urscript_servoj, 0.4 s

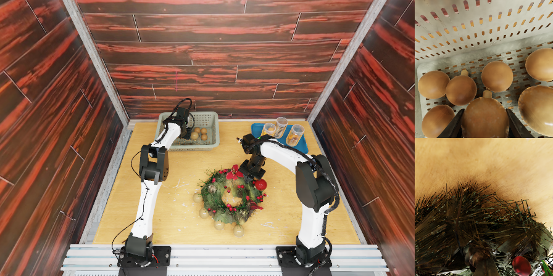R joints 25 113 85 -67 -13 63, 296 -122 67, -18 17 -97, -61 -79 -3, 0. L joints -12 148 131 -43 -7 3, 607 203 42, 51 2 -86, -18 -97 -13, 47. Camera -126 55 892, 64 1 -77, 0 -100 -1
servoj([0.4433, 1.9675, 1.4801, -1.1652, -0.2342, 1.0960]) # right
rq_move(255) # right
servoj([-0.2110, 2.5828, 2.2896, -0.7559, -0.1274, 0.0457]) # left
rq_move(124) # left

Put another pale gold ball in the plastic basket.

servoj([0.4441, 2.0183, 1.4356, -1.0986, -0.1941, 1.0926]) # right
rq_move(253) # right
servoj([-0.2103, 2.5823, 2.3034, -0.7670, -0.1194, 0.0418]) # left
rq_move(96) # left
